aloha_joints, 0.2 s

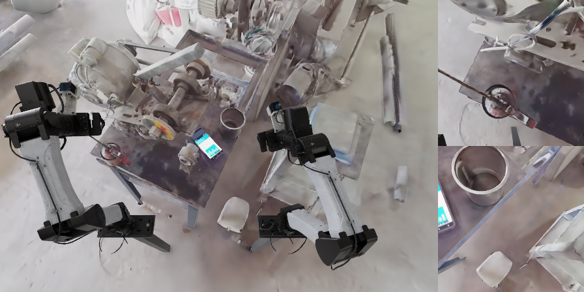R joints 15 60 69 -60 -2 -3, 264 -232 260, 60 21 -77, 33 -94 1, 95. L joints 21 72 102 -88 12 16, 246 367 346, 57 0 -82, 3 -100 2, 95. Camera -171 -41 978, 48 -1 -88, 0 -100 1
[0.375, 1.253, 1.785, -1.527, 0.217, 0.274, 1.00, 0.269, 1.044, 1.206, -1.044, -0.035, -0.061, 1.00]

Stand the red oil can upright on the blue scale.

[0.416, 1.231, 1.825, -1.541, 0.268, 0.323, 1.00, 0.436, 0.973, 1.081, -0.878, 0.028, 0.013, 1.00]
